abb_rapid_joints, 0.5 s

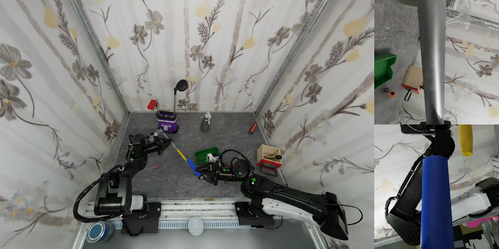R joints 59 50 29 20 -24 104, 112 14 284, 13 99 -4, -27 0 -96, 24. L joints 1 80 31 32 60 -89, 328 163 194, 48 -86 -17, 27 -4 96, 11. Camera -112 73 897, 63 -2 -78, -1 -100 1
T_ROB_R: MoveAbsJ [59.1,50.3,28.6,20.5,-23.8,104.4], vmax, fine, tool0;
T_ROB_R: g_MoveTo 24.5;
T_ROB_L: MoveAbsJ [0.7,79.7,30.8,31.9,60.1,-89.0], vmax, fine, tool0;
T_ROB_L: g_MoveTo 11.4;

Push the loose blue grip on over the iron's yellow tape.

T_ROB_R: MoveAbsJ [56.0,50.7,25.5,21.9,-30.4,103.4], vmax, fine, tool0;
T_ROB_R: g_MoveTo 0.0;
T_ROB_L: MoveAbsJ [0.7,79.7,30.8,31.9,60.1,-89.8], vmax, fine, tool0;
T_ROB_L: g_MoveTo 0.0;
